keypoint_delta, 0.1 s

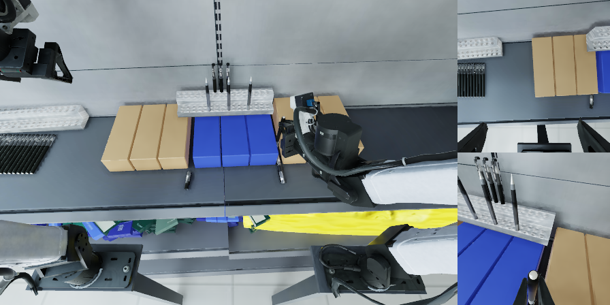R 146 431 409, -33 29 90, 94 -2 35, 10. L -352 254 364, -1 89 46, 100 2 -2, 92. Camera 557, 0 80 59, 100 0 0

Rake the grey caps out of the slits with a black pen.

R504508473511505502493506495 L500500500
